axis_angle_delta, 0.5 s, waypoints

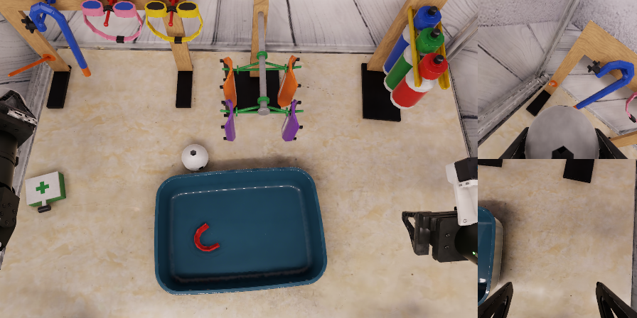R 252 -329 218, 52 6 -85, 10 -100 -1, 87. L 437 440 227, 91 32 -28, 42 -78 47, 63. Camera 154 -4 754, 34 1 -94, 2 -100 0

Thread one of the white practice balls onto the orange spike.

right position: 0.0 0.0 0.0; gripper: 8.8
left position: 3.8 3.3 0.4; rotation: -0.13 -0.66 0.74 10.5; gripper: 4.9
